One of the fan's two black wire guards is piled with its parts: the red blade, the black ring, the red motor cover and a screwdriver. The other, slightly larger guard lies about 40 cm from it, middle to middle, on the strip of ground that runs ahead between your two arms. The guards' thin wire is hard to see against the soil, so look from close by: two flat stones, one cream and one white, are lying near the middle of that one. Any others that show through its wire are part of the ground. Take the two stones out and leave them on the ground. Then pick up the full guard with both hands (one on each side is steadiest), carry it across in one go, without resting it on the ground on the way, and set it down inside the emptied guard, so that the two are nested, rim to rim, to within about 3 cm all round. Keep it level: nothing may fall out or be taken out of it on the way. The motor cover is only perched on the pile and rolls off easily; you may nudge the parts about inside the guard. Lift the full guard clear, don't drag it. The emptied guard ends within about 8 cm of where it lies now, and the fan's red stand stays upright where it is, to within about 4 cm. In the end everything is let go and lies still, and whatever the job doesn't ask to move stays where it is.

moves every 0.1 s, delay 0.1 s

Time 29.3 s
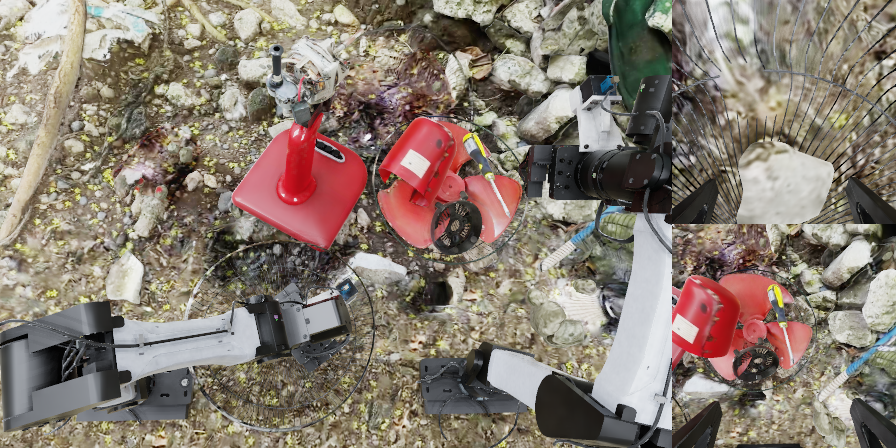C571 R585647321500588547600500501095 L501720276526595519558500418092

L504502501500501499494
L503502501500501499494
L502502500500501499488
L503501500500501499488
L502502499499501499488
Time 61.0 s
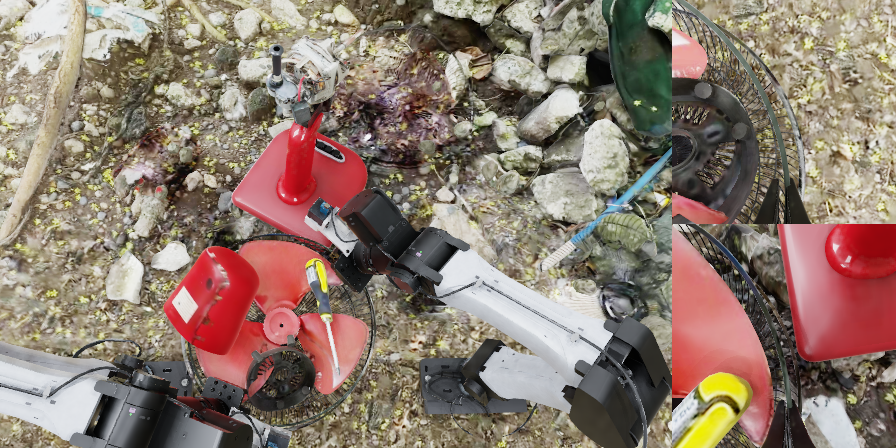C571 R508698302454587520559512580003 L477698236542591495469508405006

R494494504505496502498 L504496496499502497494
R494494504505496502498 L504496496499502497494
R494494504505497502498 L504496496499502497494
R494494504505497502498 L504496496499502497494
R494494504504497502498 L505496496499502497494
R494494504504497502498 L505496496499502497494
R494494504504497502498 L505496497499502497494
R493497504504497503498 L503499496499502498494
R491500504504497503498 L502501496
R488506504504497504498 L499506496499502500494
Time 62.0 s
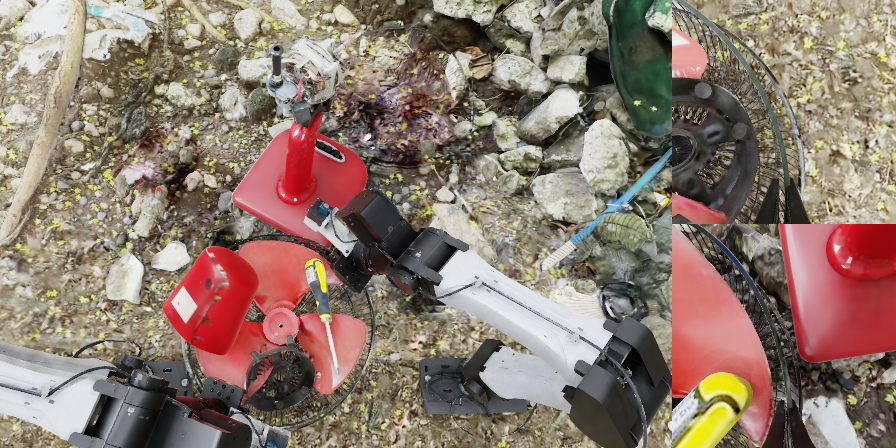C571 R508698302454586521559512580003 L476698236541591495469508405006

R487510503504497505498 L498510495
R489513503504497504498 L499512495
R491512503504497504498 L501512495
R492507503504498503498 L503508495
R494505503504498503497 L504506495
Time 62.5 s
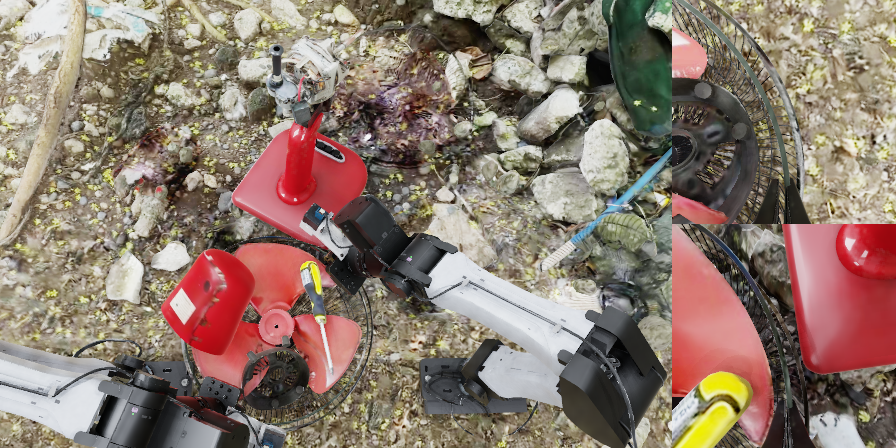C571 R506704302452585521558513580003 L474703237540592495469508405006

R494504503504498503497 L505505495
R494505504504498503497 L505505495
R494505504503498502497 L506506496
R495505504503498502497 L506506496
R495503504503498502497 L507504495
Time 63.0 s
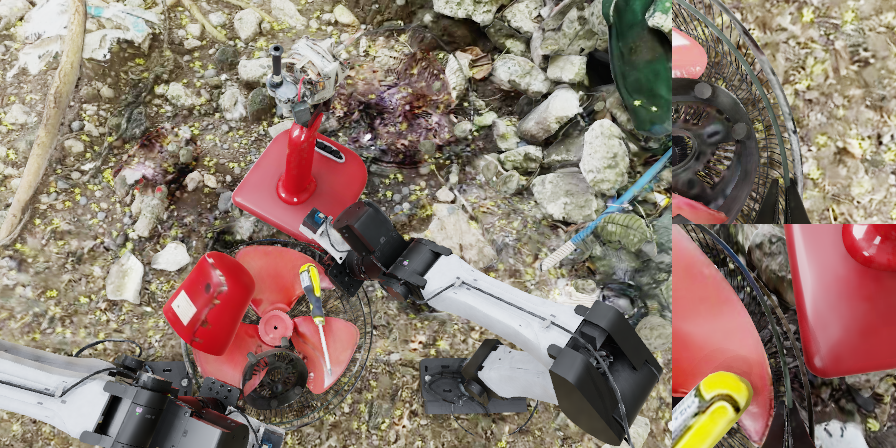C571 R505707302452585521558513580003 L474706236540592495469508405006

R496502504503498502497 L506502496
R496502503503498502497 L506502496
R496502503503498502497 L505502496
R496502503503498502497 L505501496
R496502503503499502497 L505501496
R496502503503499502497 L505501496
R496502503503499502497 L505501496
R496502503502498502497 L505501496
R496502503502499502497 L505501496
